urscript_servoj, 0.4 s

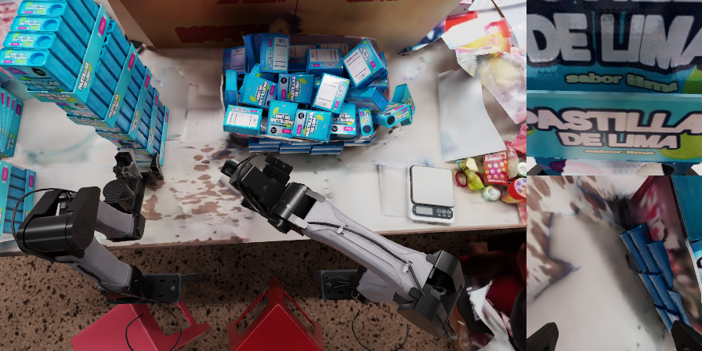R joints 54 88 74 -46 23 -14, 274 -41 177, 58 14 -80, 74 -50 44, 92. L joints 5 112 17 82 4 0, 389 337 56, 97 2 -24, 2 -100 1, 81. Camera 61 -43 844, 31 0 -95, -2 -100 -1
servoj([0.9356, 1.5347, 1.2902, -0.7969, 0.4008, -0.2523]) # right
rq_move(0) # right
servoj([0.0895, 1.9566, 0.2924, 1.4367, 0.0644, 0.0005]) # left
rq_move(29) # left

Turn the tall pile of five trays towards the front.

servoj([-0.0432, 1.9188, 0.2007, 1.4850, -0.1657, -0.0583]) # left
rq_move(76) # left
